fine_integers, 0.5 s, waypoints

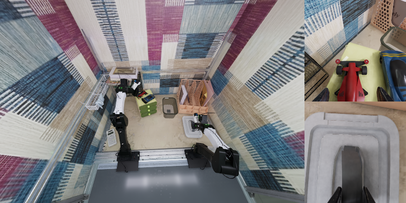R 249 -347 70, 50 -6 -87, -6 -100 3, 24. L 537 199 301, 50 -67 -54, -79 -61 2, 62. Camera -118 75 925, 63 0 -78, -3 -100 -2
24859,-34653,6971,29889,-763,7981,2428,53676,19868,30090,21896,-10582,11737,6158

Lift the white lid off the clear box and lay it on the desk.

24419,-33971,5233,30279,-476,7785,5624,53675,19863,30089,21886,-10578,11721,6084
